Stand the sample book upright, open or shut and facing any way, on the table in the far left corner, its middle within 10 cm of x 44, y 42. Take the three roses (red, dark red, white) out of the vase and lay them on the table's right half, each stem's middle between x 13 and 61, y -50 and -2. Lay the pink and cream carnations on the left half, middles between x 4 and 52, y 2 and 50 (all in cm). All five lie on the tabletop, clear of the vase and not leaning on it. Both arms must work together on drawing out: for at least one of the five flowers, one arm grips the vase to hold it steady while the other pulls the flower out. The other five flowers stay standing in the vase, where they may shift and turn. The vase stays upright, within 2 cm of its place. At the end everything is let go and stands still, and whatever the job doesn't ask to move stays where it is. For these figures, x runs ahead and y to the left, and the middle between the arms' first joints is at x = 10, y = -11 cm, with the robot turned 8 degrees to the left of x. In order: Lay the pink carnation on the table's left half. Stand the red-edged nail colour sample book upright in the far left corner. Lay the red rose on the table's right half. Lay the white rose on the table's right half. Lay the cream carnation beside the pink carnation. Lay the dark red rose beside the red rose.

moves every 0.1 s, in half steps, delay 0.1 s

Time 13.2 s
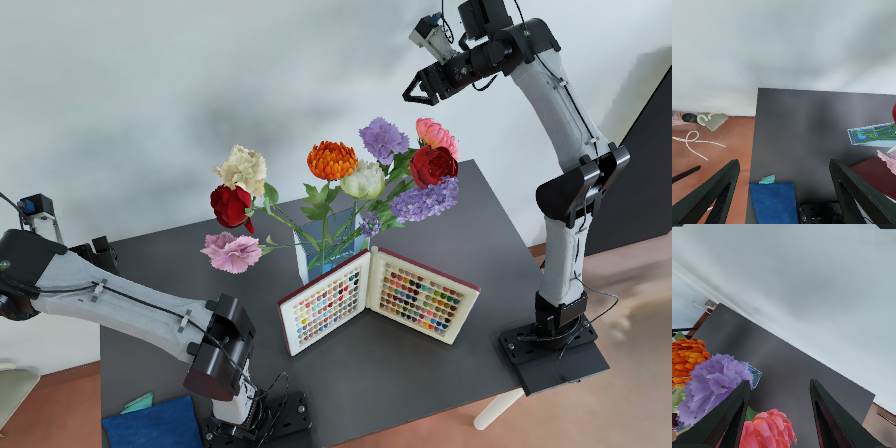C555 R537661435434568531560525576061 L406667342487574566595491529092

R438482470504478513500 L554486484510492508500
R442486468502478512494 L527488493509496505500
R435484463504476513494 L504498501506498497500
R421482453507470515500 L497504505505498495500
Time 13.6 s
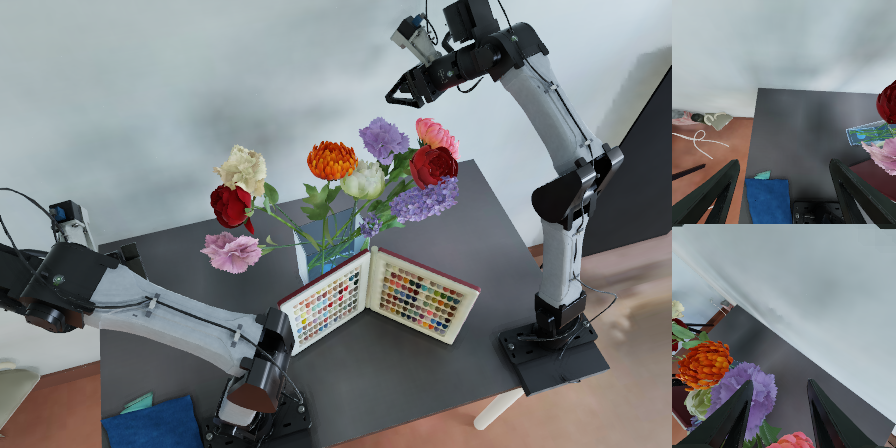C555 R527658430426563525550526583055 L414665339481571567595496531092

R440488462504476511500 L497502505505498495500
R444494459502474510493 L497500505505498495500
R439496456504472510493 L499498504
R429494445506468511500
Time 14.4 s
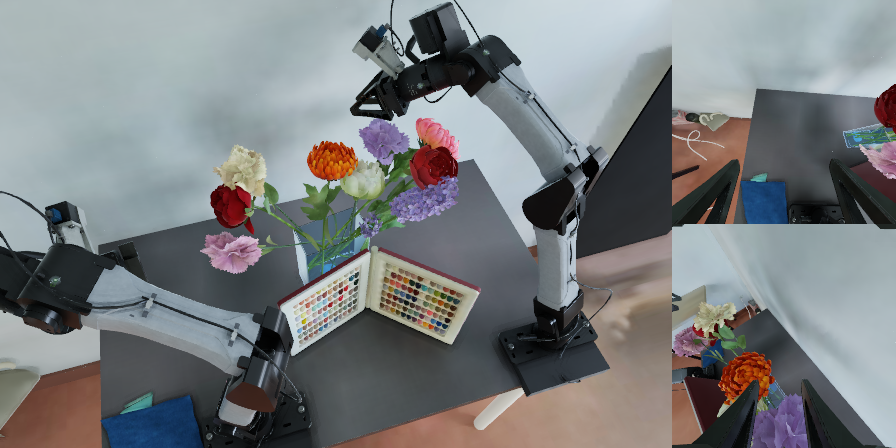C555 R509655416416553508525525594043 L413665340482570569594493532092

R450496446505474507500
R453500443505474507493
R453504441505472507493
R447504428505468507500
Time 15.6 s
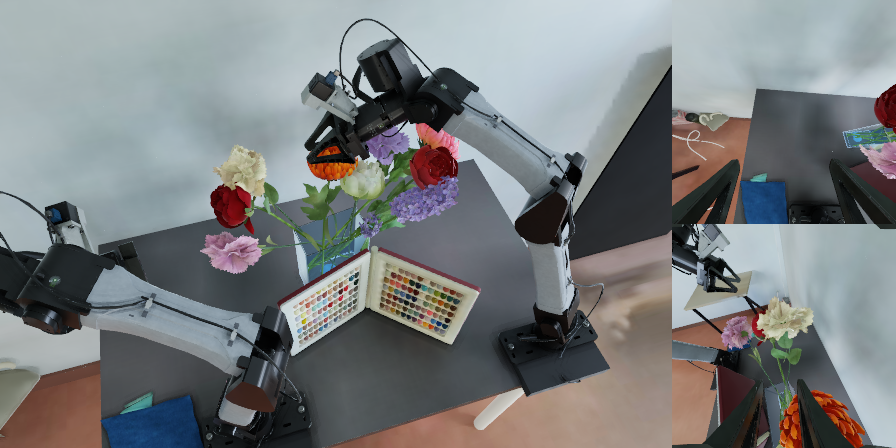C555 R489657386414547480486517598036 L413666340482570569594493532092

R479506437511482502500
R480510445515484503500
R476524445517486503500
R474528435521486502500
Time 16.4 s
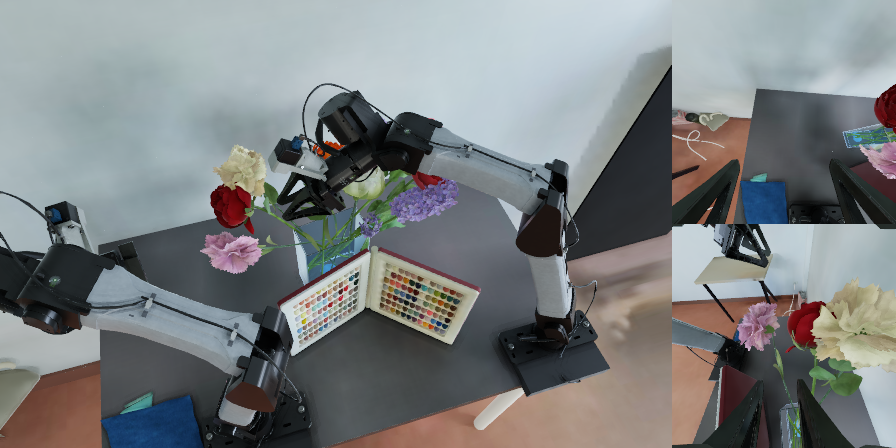C555 R479672367419552472470505595036 L413666340482570569594493532092

R492516467519496505500
R495510481517498507500
R497502492516500509500
R499504496514502508500
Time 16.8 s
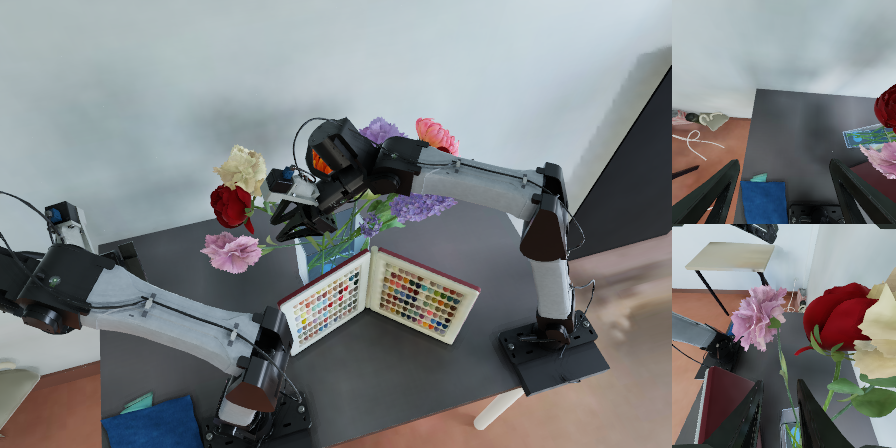C555 R476679364420553474468499595036 L413666340482570569594493532092

R501500492514500508500
R500490490512500508500
R503484491512498508500
R503480491510498510500
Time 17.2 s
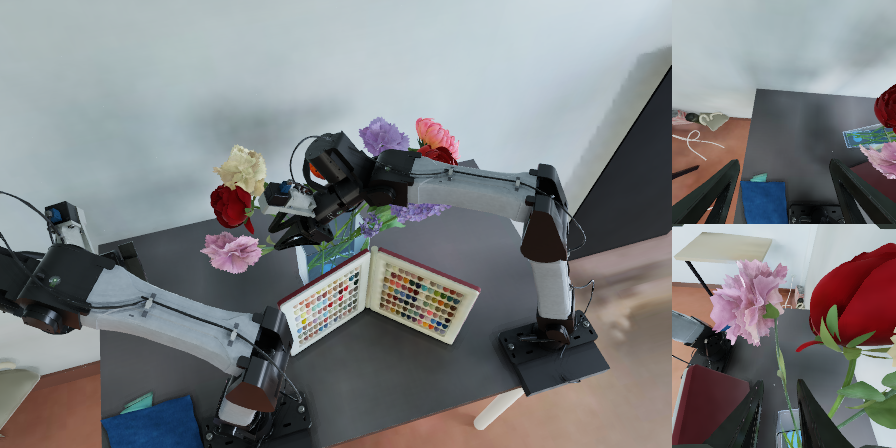C555 R475685363420555476469496595036 L413666340482570569594493532092

R503482493510498510500
R503484491508500509500
R503482491508500509500
R505474491507500507500
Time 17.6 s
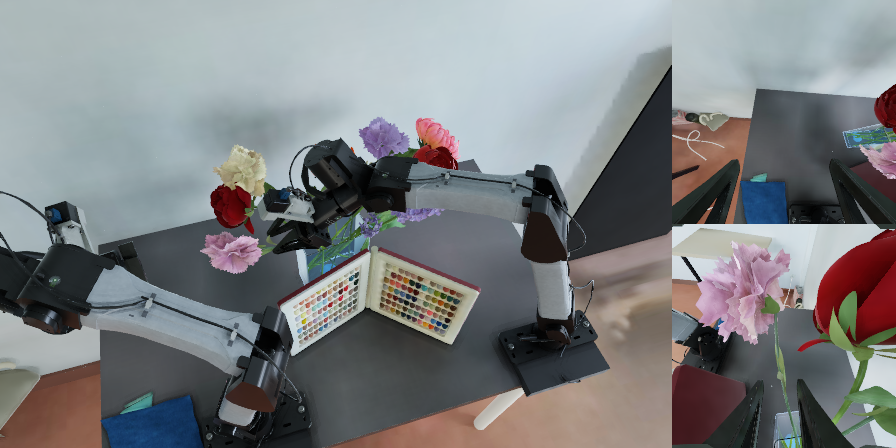C555 R474688363419554477469493595036 L413666340482570569594493532092

R507470493507500507500
R507464495505498507500
R507464495505498507500
R507464495505498507500
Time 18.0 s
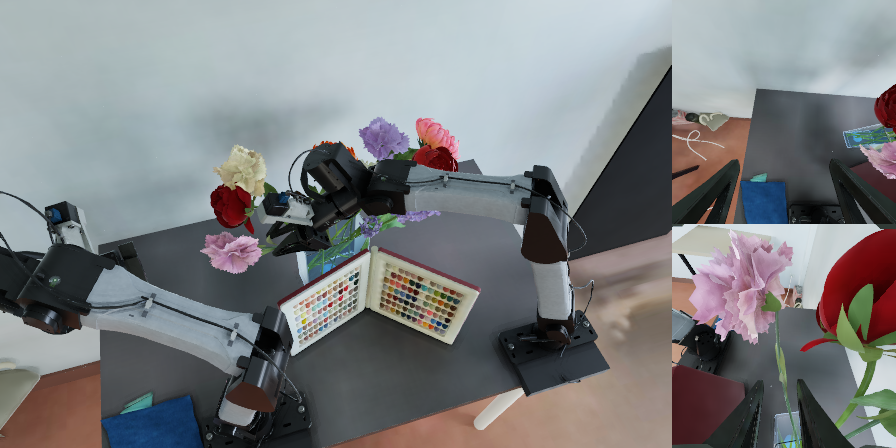C555 R474688363419555477469493595036 L413666340482570569594493532092

R507462495506498509500
R505466495503498508500
R503474495503500506500
R502488498
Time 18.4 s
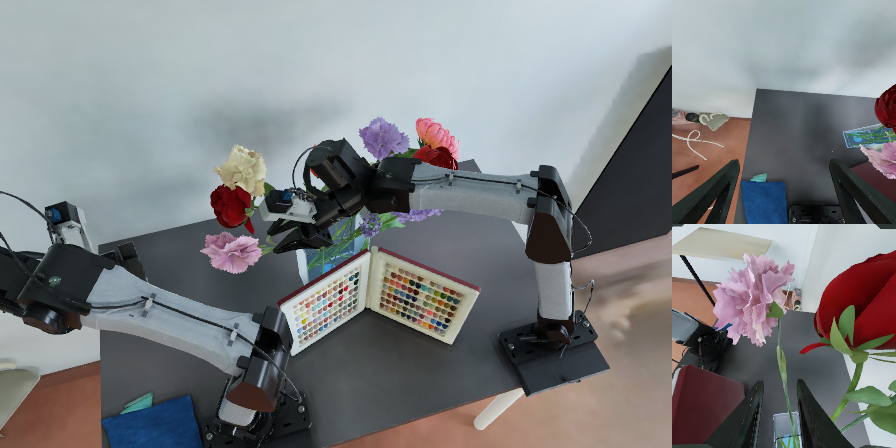C555 R475684362418552478468490594036 L413666340482570569594493532092

hold
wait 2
R491504497
R483510493500498502500
R467520487
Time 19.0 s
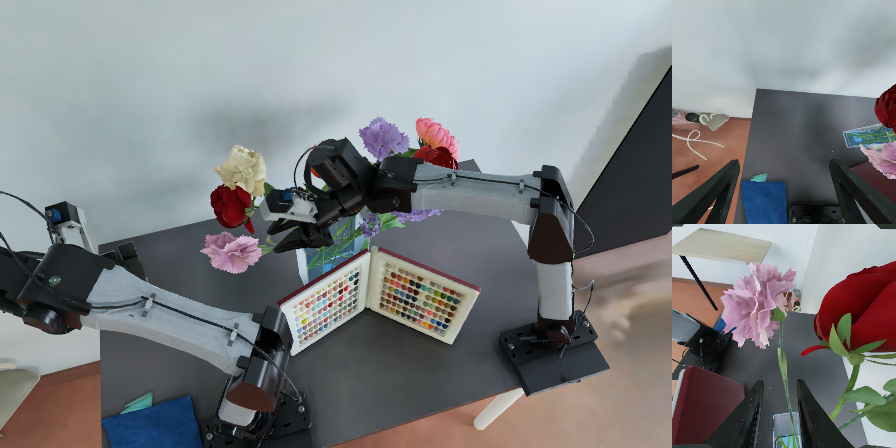C555 R474683361417551478468488594036 L413666340482570569594493532092

R456532483502496500500
R449544487
R446552491
R455548498
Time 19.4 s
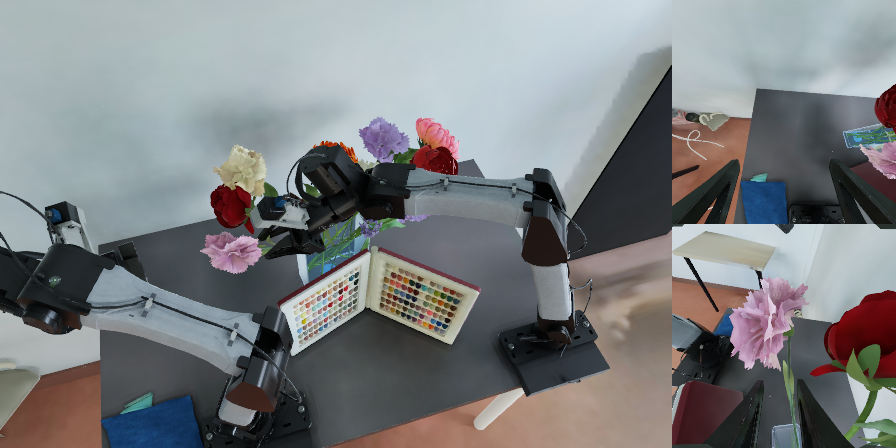C555 R469685358417551476466487593036 L413666340482570569594493532092

R464538500
R472528503500502498495
R478524504500502498495
R481524505497502496490
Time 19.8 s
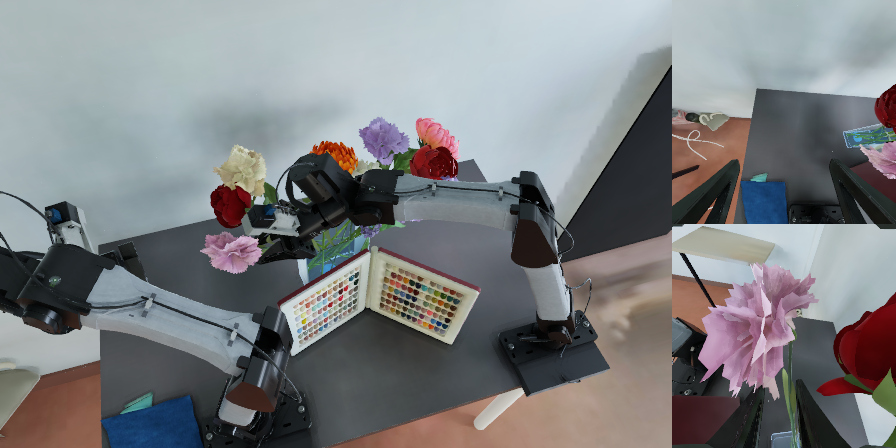C555 R467687357417551477466486593032 L413666340482570569594493532092

R483526505497502496490
R483526505497502496490
R483528505497502496490
R486526502497500496490
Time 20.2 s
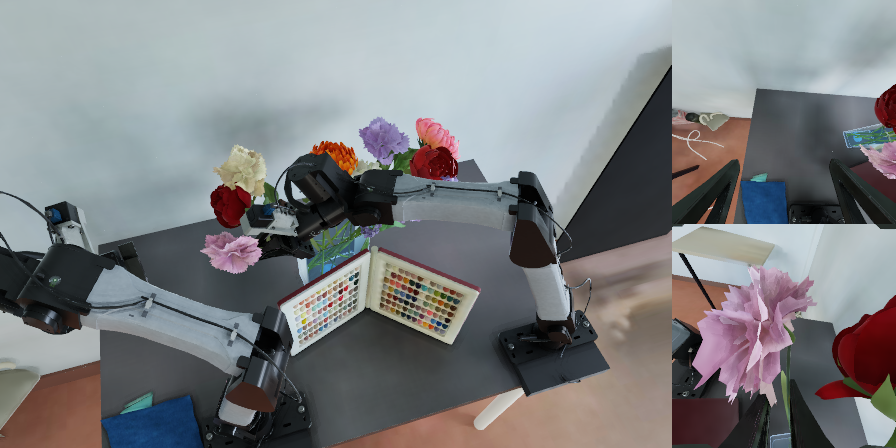C555 R466688358417551478467486593016 L413666340482570569594493532092

R492516501497500496492
R496504501498500498494
R500498498498500500495
hold
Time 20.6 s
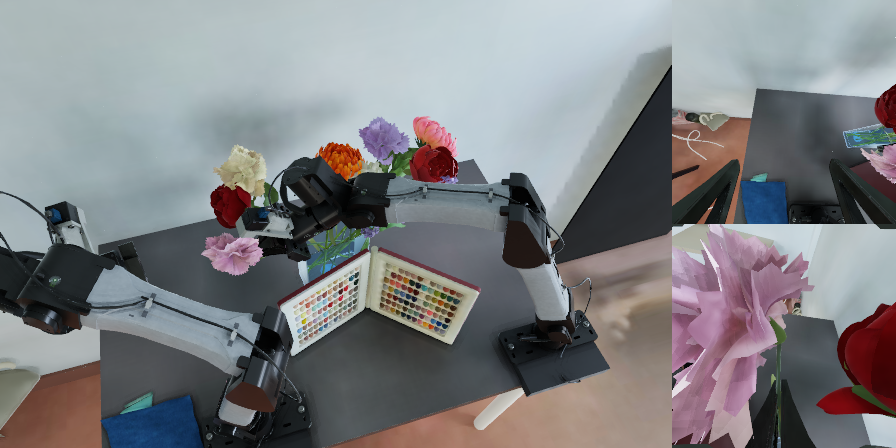C555 R464690358417552478467486593002 L413666340482570569594493532092

R502502498
R502502498
hold
hold
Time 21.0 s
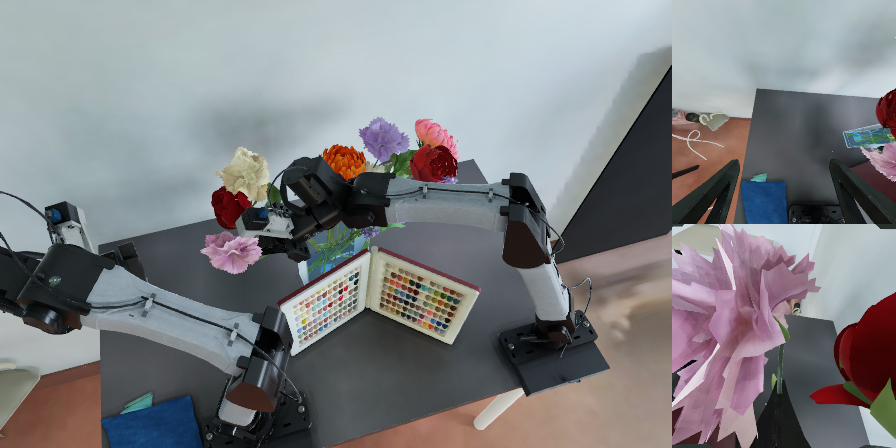C555 R464690358417552478467487593000 L413666340482570569594493532092

R503490491496498503500
R502480487497498505500
R500458476496496511500
R498436464495496515500
R493418450495496519500
R489398439496496521500
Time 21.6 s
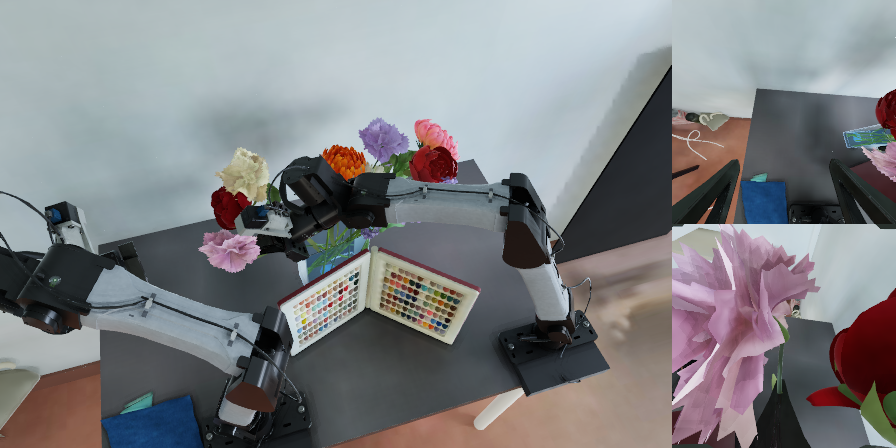C555 R463688357416550478468487594000 L413666340482570569594493532092

R483378436498498525500
R479372441501502526500
R481380451504508524500
R478394457506514521500
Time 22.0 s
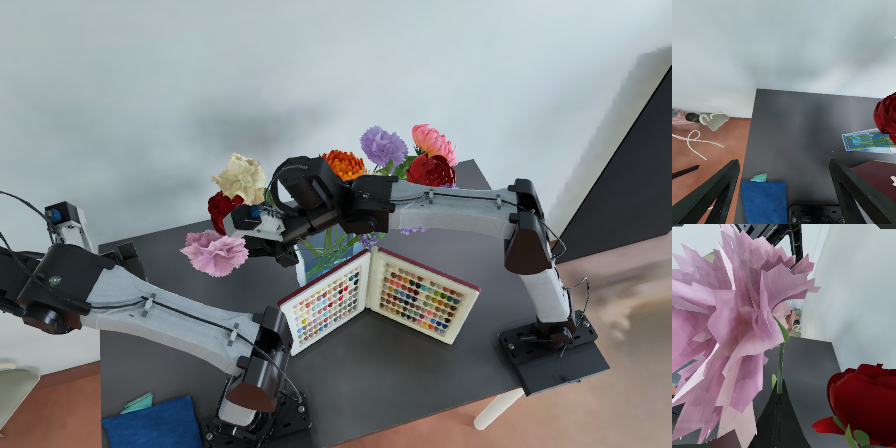C555 R459671347411538476468483593000 L413666340482570569594493532092

R477396459506518521500
R476404466508520521500
R479406475512524524500
R484402478515528528500
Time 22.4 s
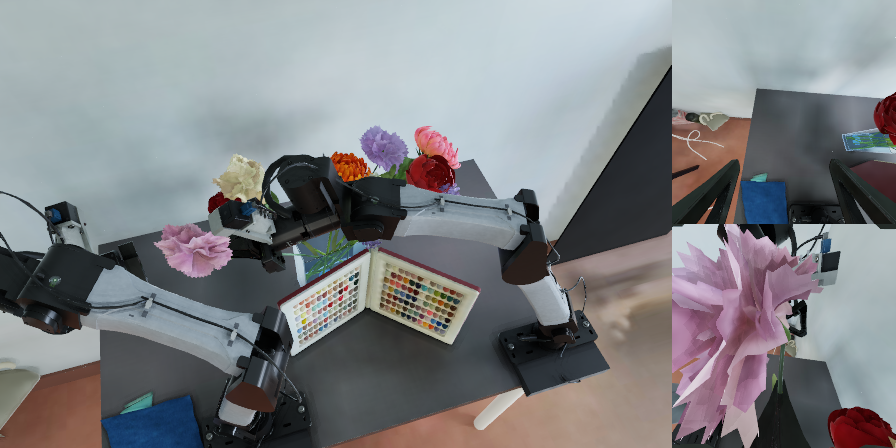C555 R455651335405524481476477594000 L413666340482570569594493532092

R493414483515528526500
R498428488512526522500
R497458505510522512500
R495480517507516507500
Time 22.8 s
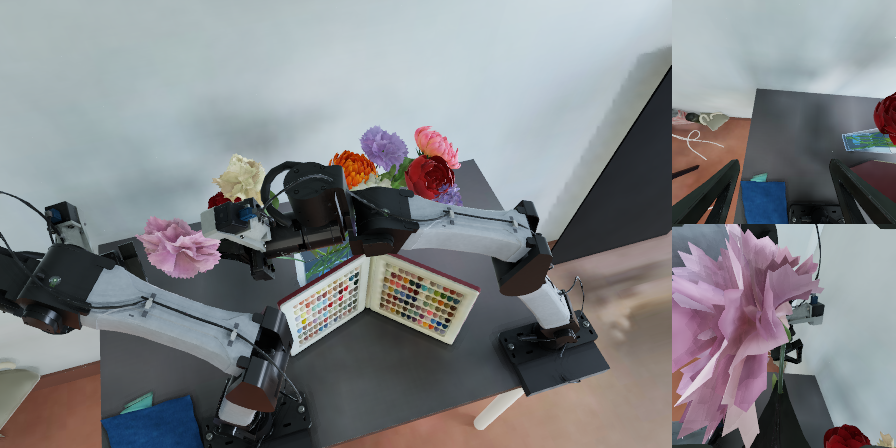C555 R455641330402515488485472595000 L413666340482570569594493532092

R496496521507514503500
R497502519506510501500
R497502517506508501500
R497502515506508501500
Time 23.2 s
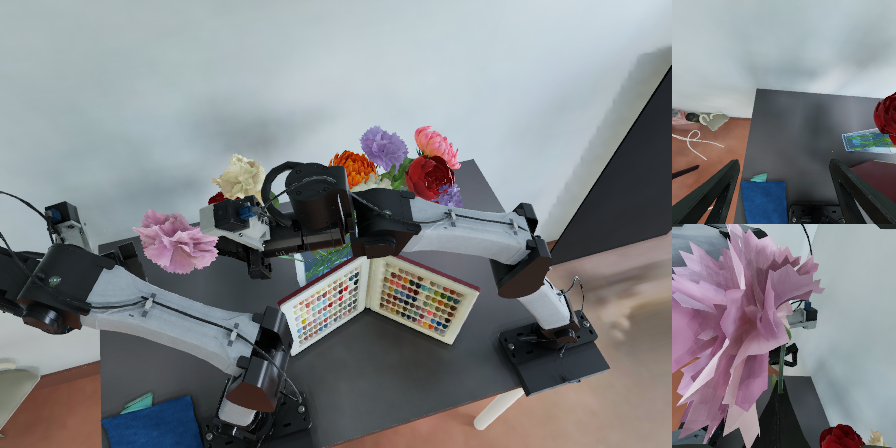C555 R454640331401514492488472595000 L413666340482570569594493532092

R498502513506506501500
R497504509506504501500
R499506506
R498510502
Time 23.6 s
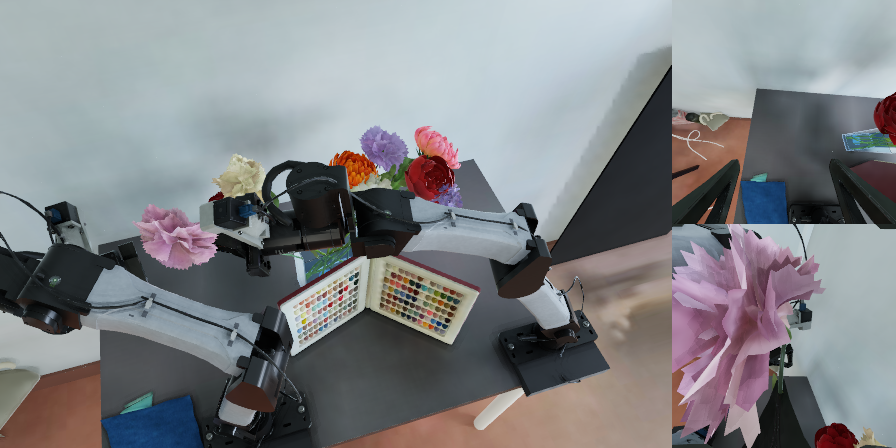C555 R454640332401513494491469595000 L413666340482570569594493532092

R500508500
hold
hold
R502496500
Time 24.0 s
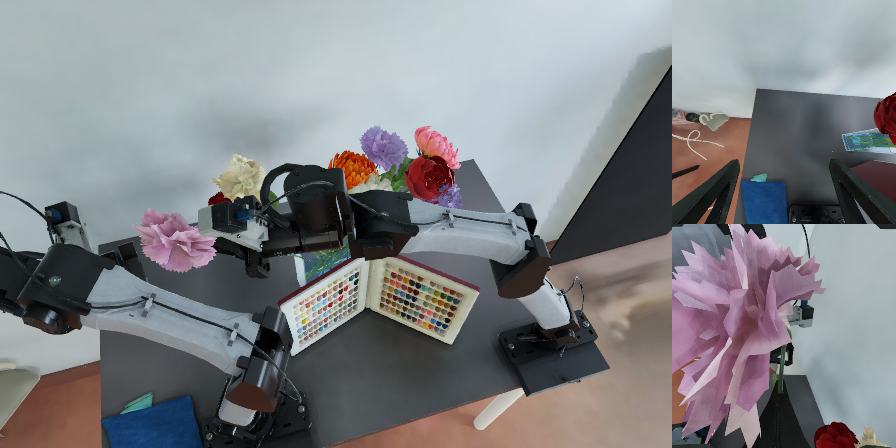C555 R454641332401514495490468594000 L413666340482570569594493532092

R504494499
R504494499
R504494499
R504490499
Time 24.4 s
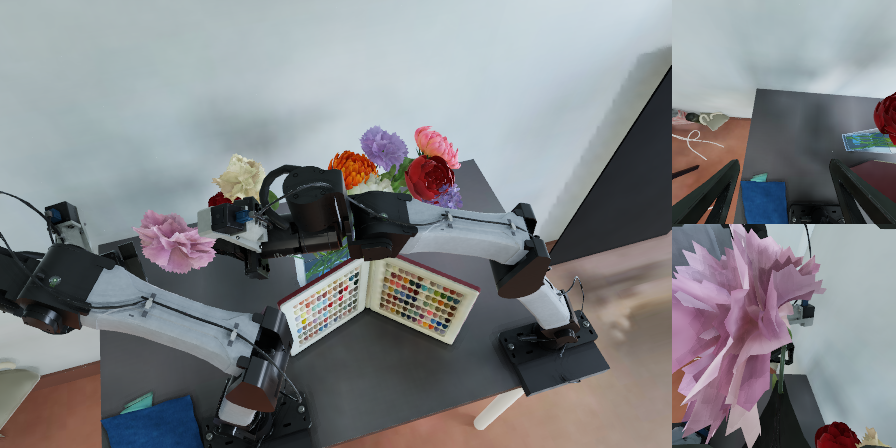C555 R453642332401515495490468594000 L413666340482570569594493532092

R504490499
R504490499
R518476509502494502500
R530462521506490501500
R546442532511484504500 L490496510500504498500
R561410546515482514500 L479494522499506496500
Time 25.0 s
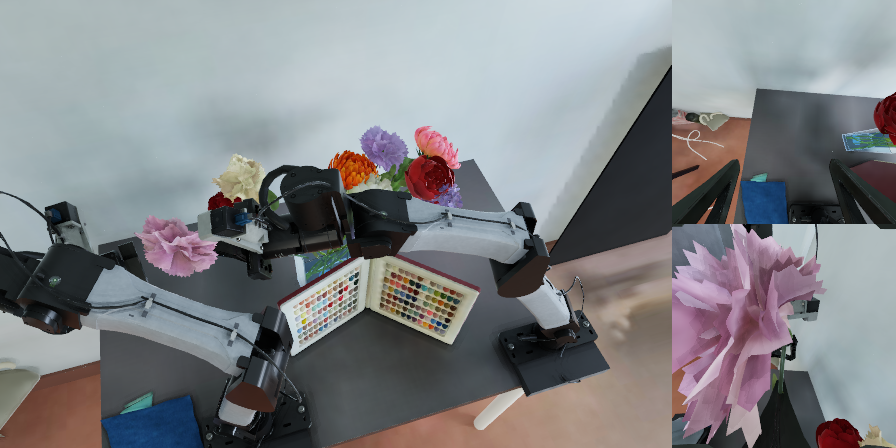C555 R454645334402520492485467593000 L413666340482570569594492532092

R573386544516478520500 L473488531499508494500
R579382535518476523500 L470482550499510494500
R576390527519474525500 L467478565499510492500
R569406524520474521500 L464480573498510490500
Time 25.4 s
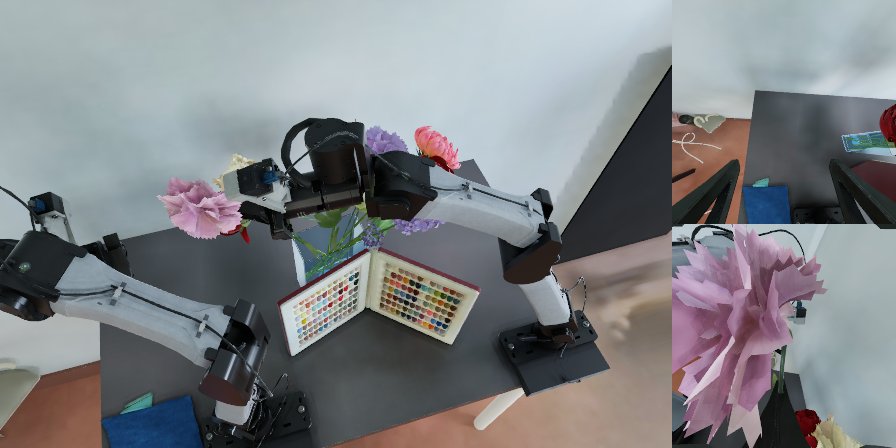C555 R464632344402514485481459589000 L406665347489572569596489527092

R551436515515478516500 L473486554498506490500
R551442513517480515500 L479490556498506490500
R557440512517480515500 L482486568501506492500
R571428520520478519500 L480486583501508492500
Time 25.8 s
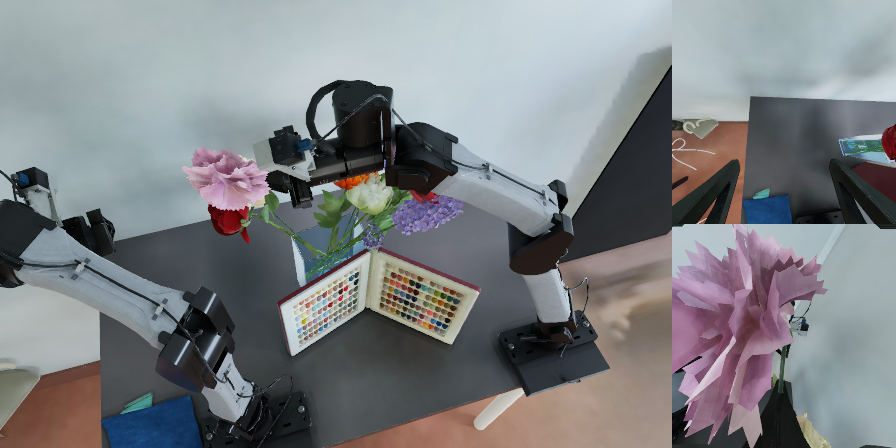C555 R470626348403509477476452584000 L400664357496573569596484522092

R561436514517482517500 L486492561499504492500
R568432504517484517500 L495494562499502492493
R577430497517486517500 L502492571499502494493
R587424501517486517500 L507490588501504494500
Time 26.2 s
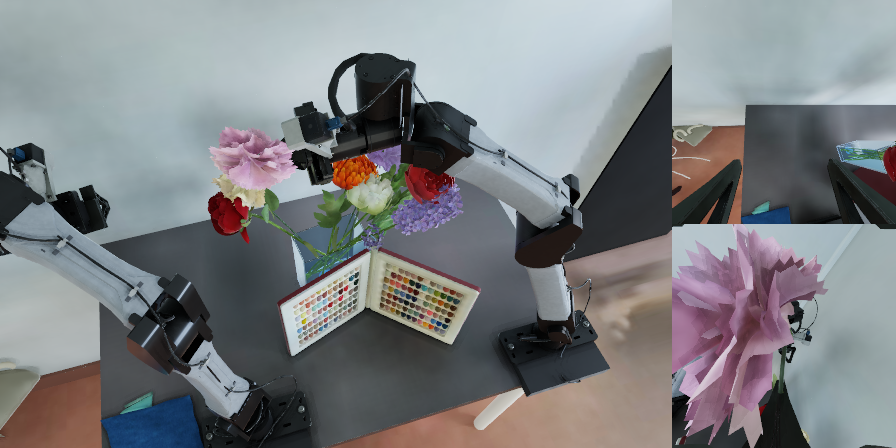C555 R477620352404506471473445579000 L397664368501573568596480519086

R573438501515490514500 L505496564501502492500
R572450495512492512500 L515496562499500494493
R573458489512494510500 L526490567499498496493
R584458491512496508500 L539484583499500496500
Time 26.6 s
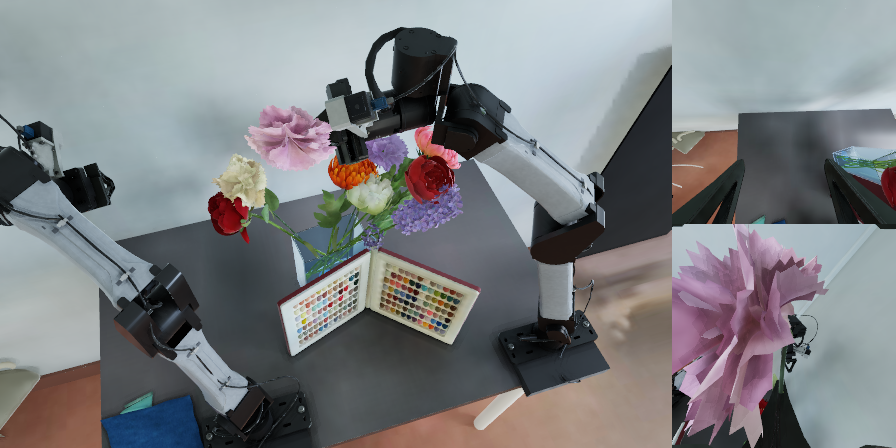C555 R488612353405502468474438574000 L399664379505573568596477517079

R564464495512496508500 L527488562
R564476493509498506500 L532492555499494496493
R563492491509498503500 L542490556499492496493
R572494491509500505500 L558484565500494498500
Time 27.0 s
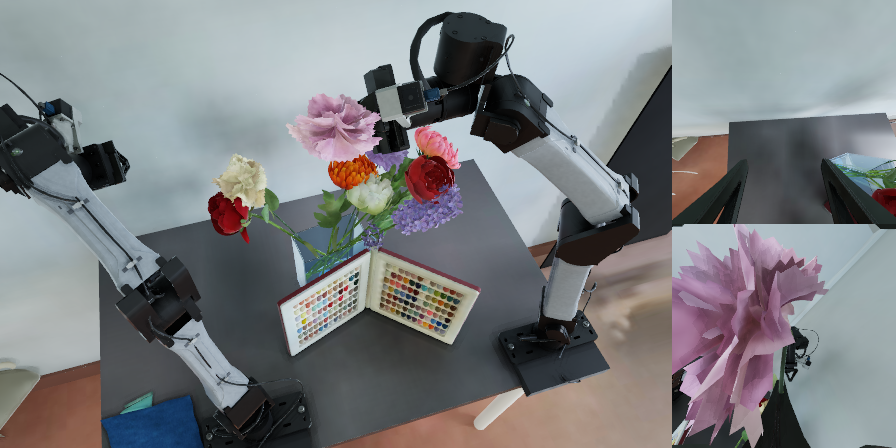C555 R499606351405500467476434571000 L404663390506573569596476516073

R560488494507500507500 L547486547499494496500
R538488495505500505500 L546482543500492498494
R512498500 L551482548500492500494
R495512507 L565482556500492500500
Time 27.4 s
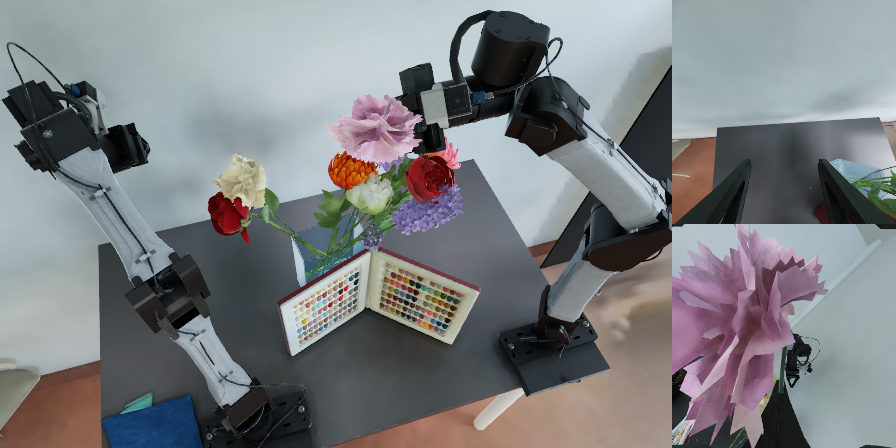C555 R508603349406496467479430568000 L413661398507573568595475517067

R491514508 L550486544500494500500
R491512508 L549486536502492500493
R493510507 L555484537502490502493
R493510507 L574484538500492500500
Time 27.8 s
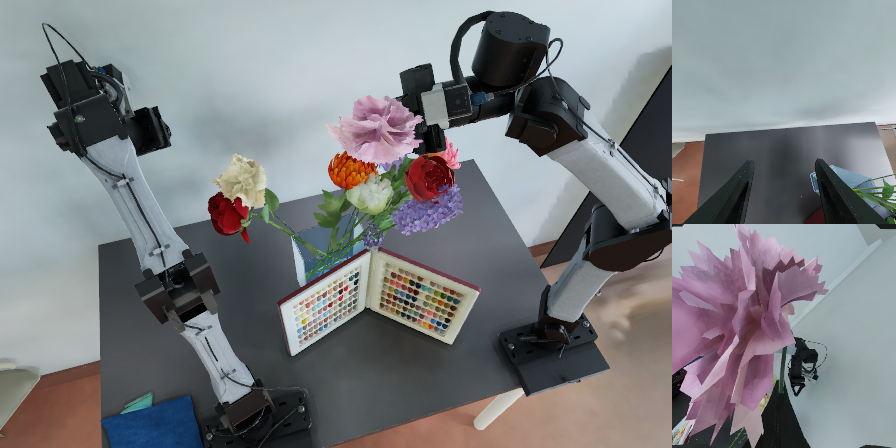C555 R508603350405497467479430568000 L422659406506572569595475518060

R493510505 L561482522500492500500
R494508503 L558474516503490504493
R494506501 L564466515505490505493
R496504501 L580460516507492505500
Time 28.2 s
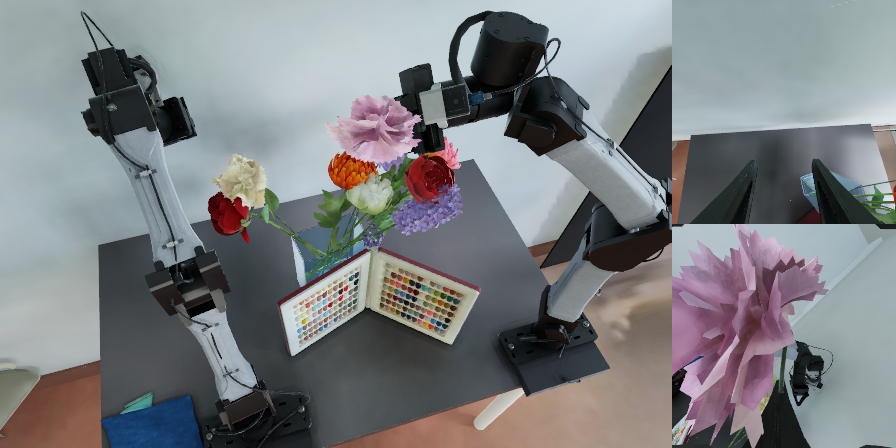C555 R507604350405497468479430568000 L433660411506574567595475519054

R496504501 L563458509509492506500
R496504501 L560454504511490506494
R496504501 L566454496509488506494
R496504501 L584452493509490505500
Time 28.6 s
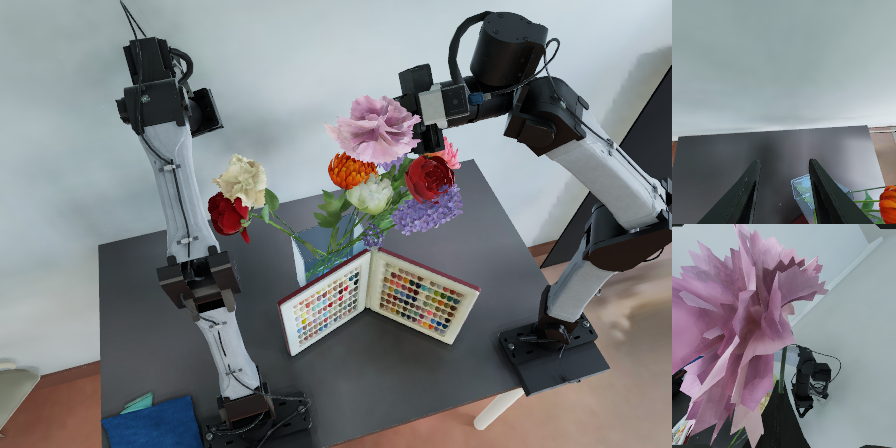C555 R507604350405498468478430569000 L447658414504574567595476520048

R496502501 L564456493509490505500
L558458486509488505493
L562462481509488505493
R504496497 L579464478507490503500
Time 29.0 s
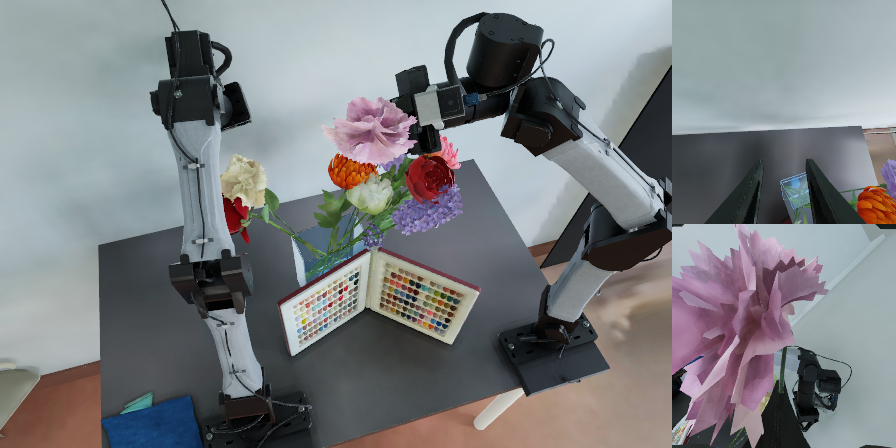C555 R506605351405498468478431569000 L457657415503573568595477521042

R504496497 L559466479506490501500
R504496497 L555474476504488501493
R504496499 L560478471504488499493
R504496497 L575482464500488500500
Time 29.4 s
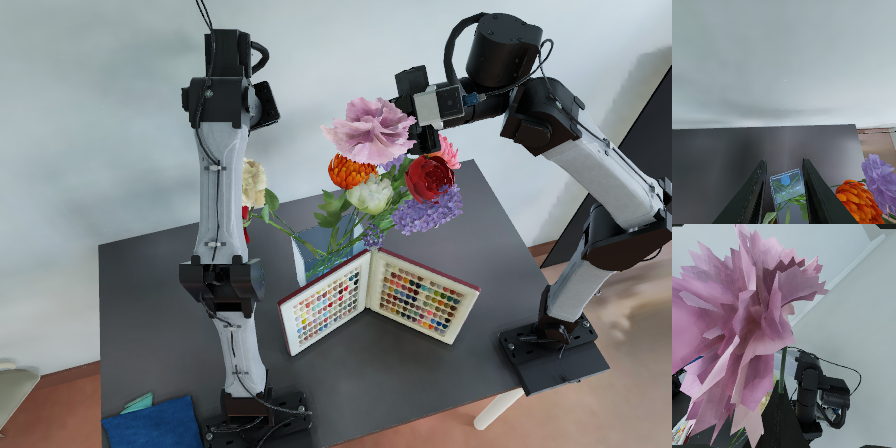C555 R506605351405498468478431569000 L471656413503574567595477522035

R504496497 L555480466502490500500
R504496499 L543482458500488498495
R504496499 L544486448498490498495
R504496497 L555490433493492497500
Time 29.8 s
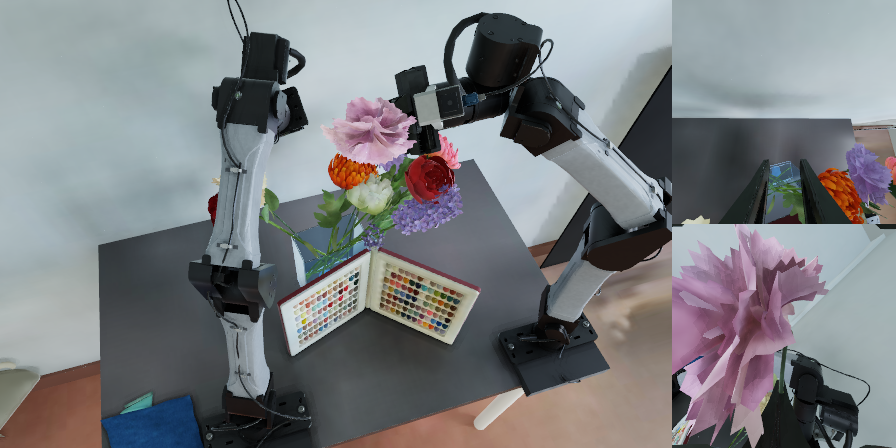C555 R506605351405498468478431569000 L479658409502577563594477525031

R504496499 L540484448499494496500
R504496499 L524492441495492497500
R504496499 L516504428489494496500
R504496499 L523508413485496497500
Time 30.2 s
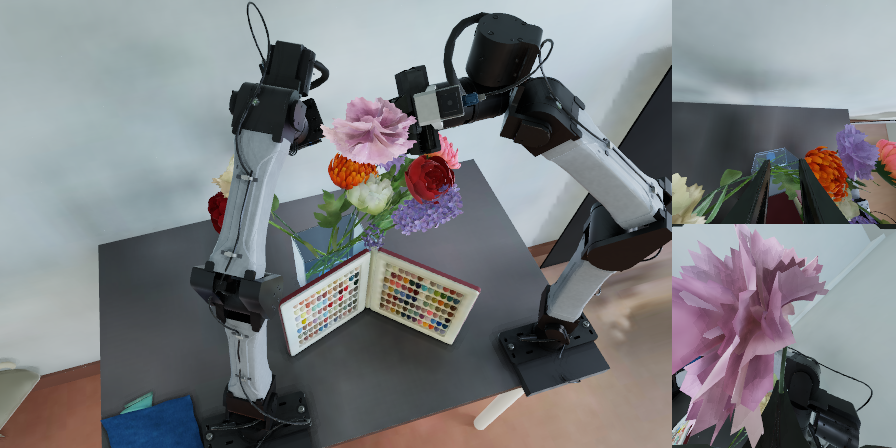C555 R506605351405498468478431569000 L486660400503582558594477527031

R502496500 L517498436493498495500
R502496500 L514506439491496497500
R504496499 L508524432488496500500
R502496500 L512536421482498501500
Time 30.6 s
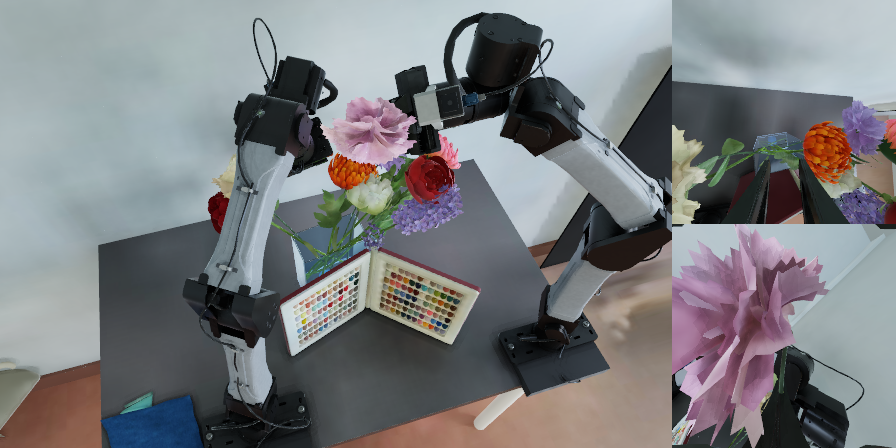C555 R506605351405498468478431569000 L489664390504587550593479529031

R504496499 L506518440490498500500
R502496500 L502524451495496505500
R502496500 L500544451494494509500
R502496500 L497558450492494514500
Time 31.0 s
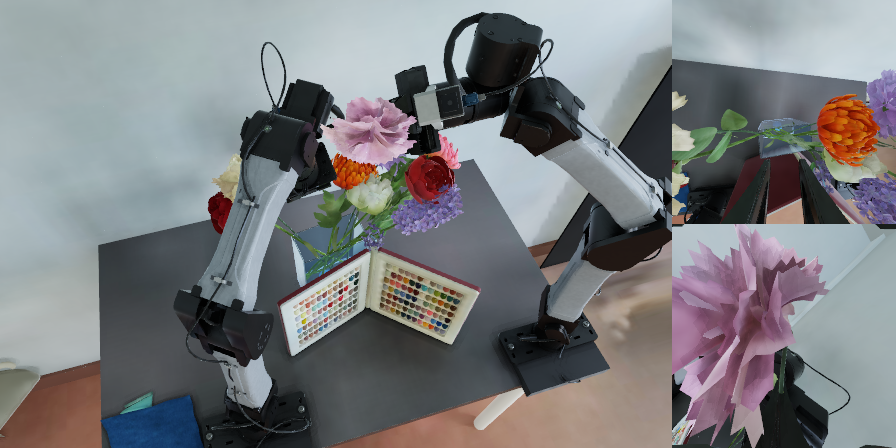C555 R506605351405498468478431569000 L490672381503591542593483531031

R502496500 L494536465498494513500
R502496500 L486536476505492515500
R502496500 L480546481509492517500
L475558476506492521500
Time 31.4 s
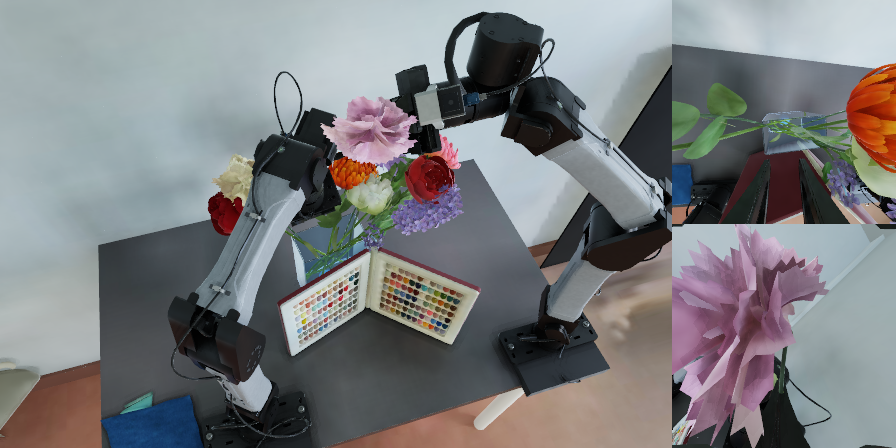C555 R507605351405498468478431569000 L489682376497592539594489533031

L478542479505492517500
L478532488509492517500
L476526492513492514500
L476524492511494514500
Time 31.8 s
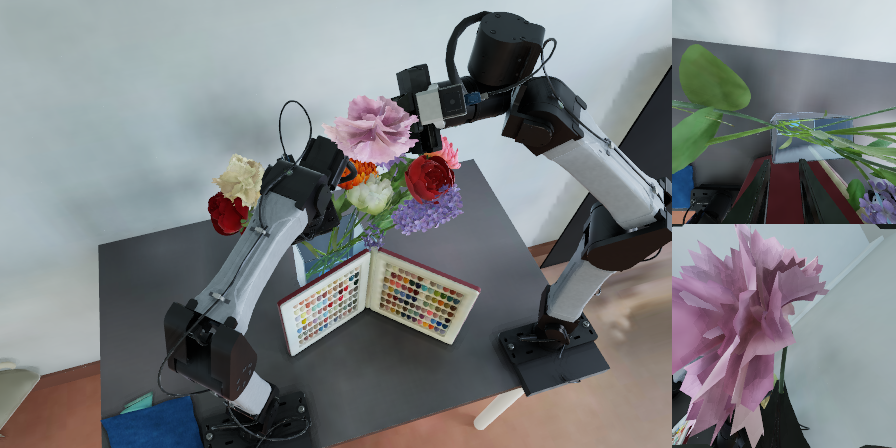C555 R507604351405498468478431569000 L487692374489591539593495536031

L480518491510496512500
L483512495510496510500
L485506495510496508500
L487504496510496508500
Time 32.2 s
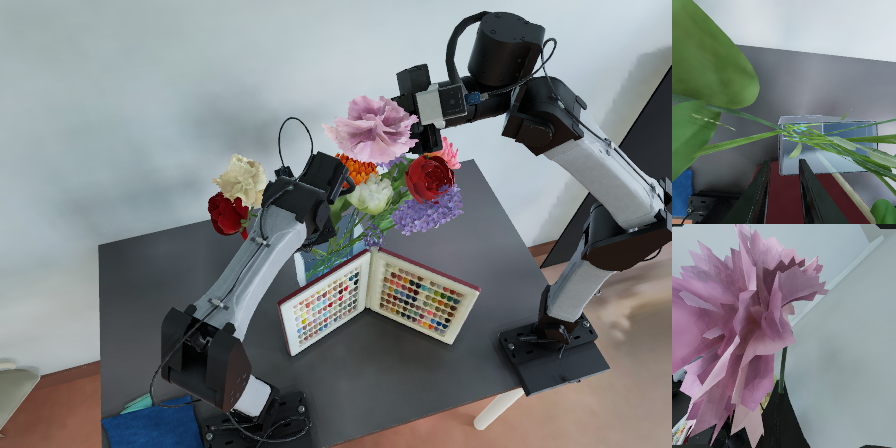C555 R507604351405498468478431569000 L484697373485590540593498537031

L489502496508498509500
L489502496508498509500
L489502496510498508500
L491498495509498506500
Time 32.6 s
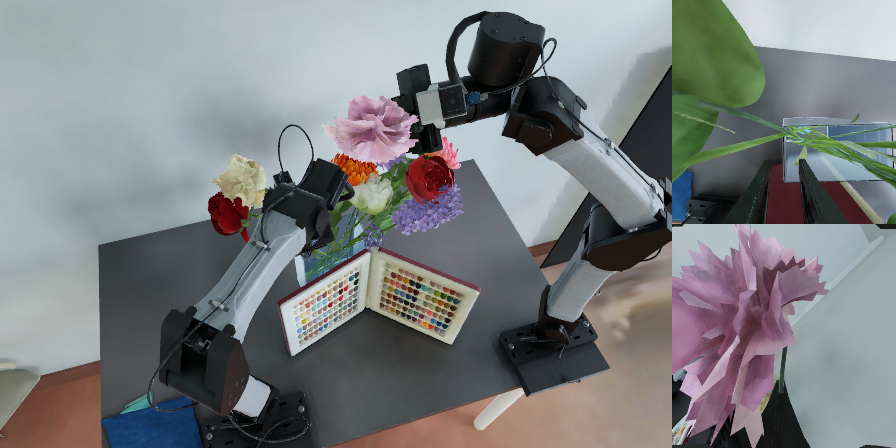C555 R507604351405498468478431569000 L483700373483590541592500538031

L493494497507498507500
L496488499507498505500
L496488501507498505500
L498488498507500505500
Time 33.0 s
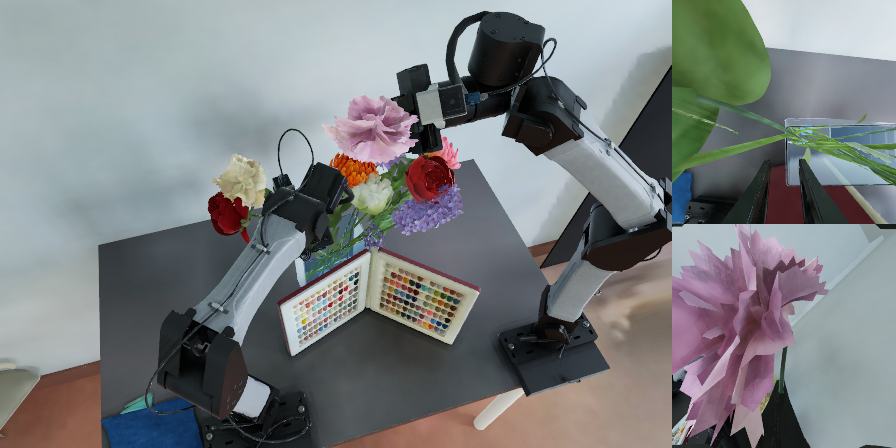C555 R507604351405498468478431569000 L483700373482589541592500539031

L498488498507500505500
L496490499507498503500
L496494501
hold
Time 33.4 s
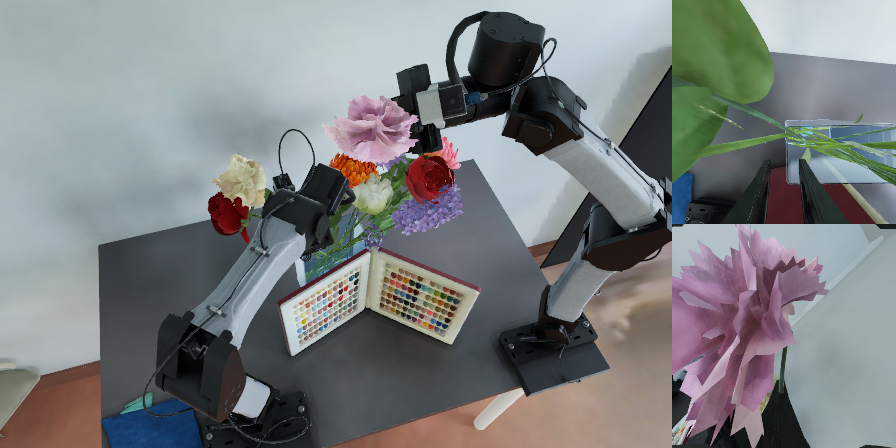C555 R507604351405498468478431569000 L482699373481588544592501539031

hold
hold
hold
L502510502
L503518504
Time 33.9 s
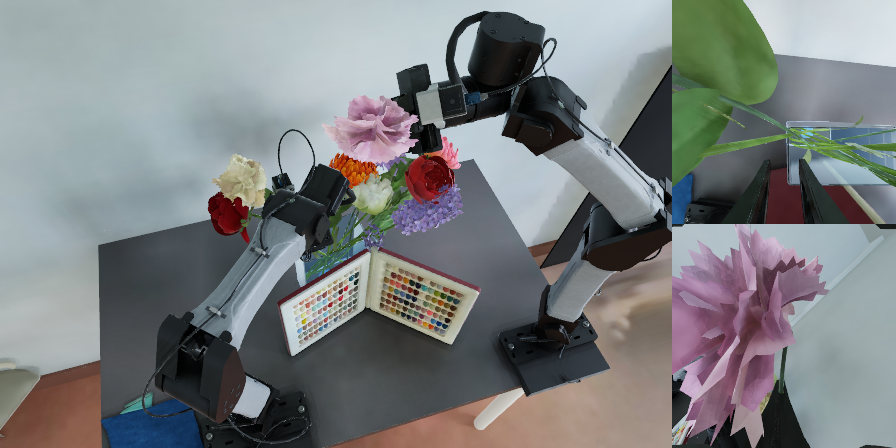C555 R507604351405498468478431569000 L482699373480587545592501539031

L503530504
L503540504
L503542504496498501500
L503540504
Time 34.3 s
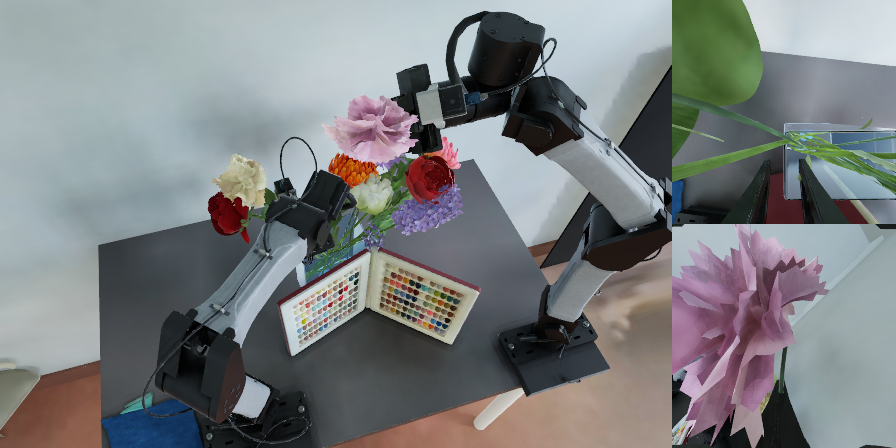C555 R507604351405498468478431569000 L483705374480587545592500540031

L503528504
L500528502
L500526502
L500522502496500503492
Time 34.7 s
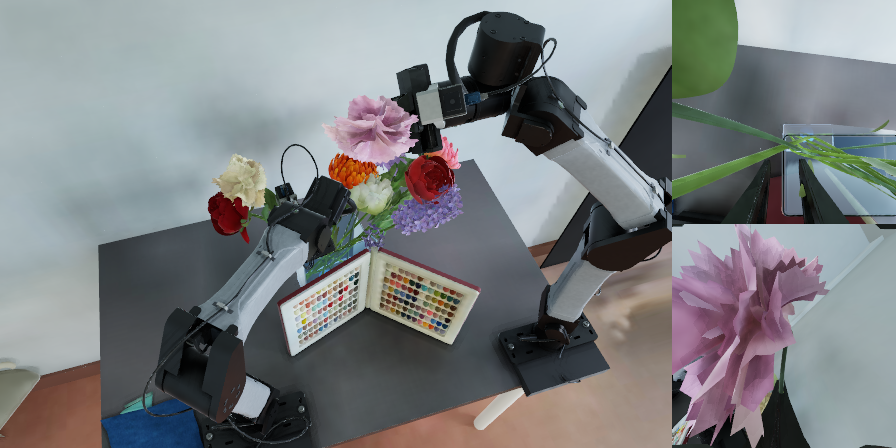C555 R507604351405498468478431569000 L483708375481587545592500540031

L500516502496500503492
L500512502496500503484
L500510502496500501485
L500510502496500501489
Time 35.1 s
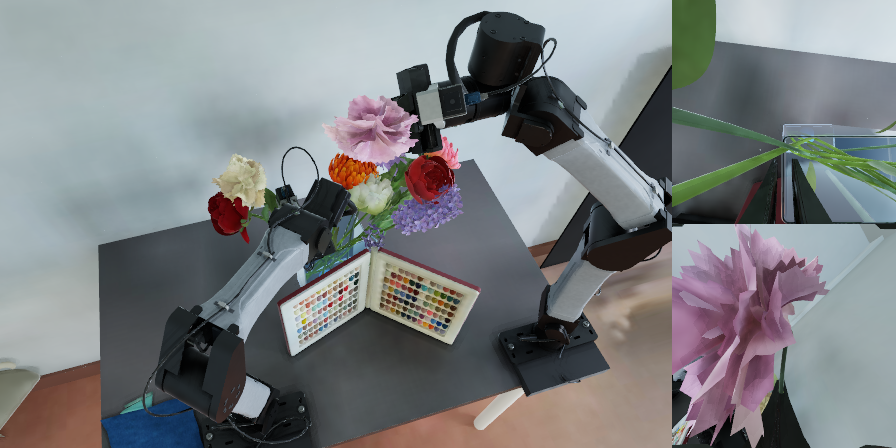C555 R507604351405498468478431569000 L483708375480587545592500540008

L500510502496500501493
L502510502
L502510502
L502510502
L502510500
L503510504
L503510506
L504510511
L507510515
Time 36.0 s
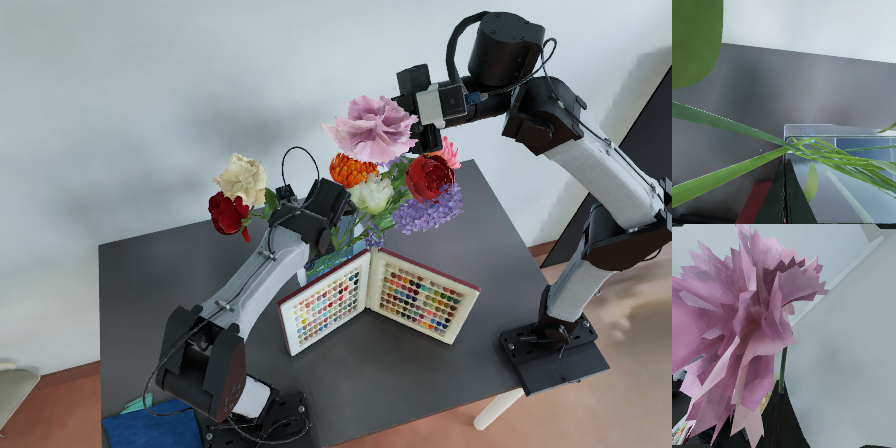C555 R507604351405498468478431569000 L483708375480587545592500540003

L507510517
L507510519
L505510515
L504510513
